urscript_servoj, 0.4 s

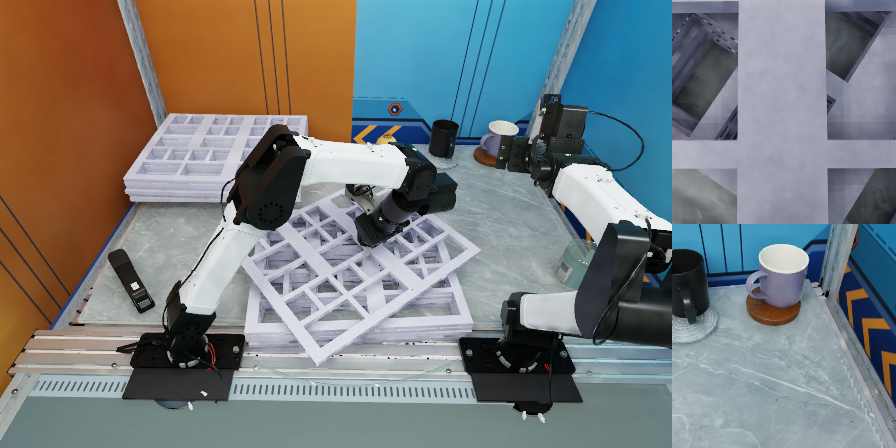R joints -8 55 43 -12 6 0, 334 -369 241, 89 -23 -39, -23 -97 4, 93. L joints -67 126 109 -80 -28 -107, 229 -35 87, 39 28 -87, 61 -79 2, 32. Camera -385 33 676, 74 0 -67, 1 -100 1
servoj([-0.1366, 0.9544, 0.7473, -0.2013, 0.1099, 0.0006]) # right
rq_move(0) # right
servoj([-1.1744, 2.1999, 1.9038, -1.3914, -0.4907, -1.8711]) # left
rq_move(167) # left

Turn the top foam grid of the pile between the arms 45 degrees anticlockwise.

servoj([-1.1567, 2.2281, 1.8872, -1.4206, -0.4707, -1.9724]) # left
rq_move(255) # left
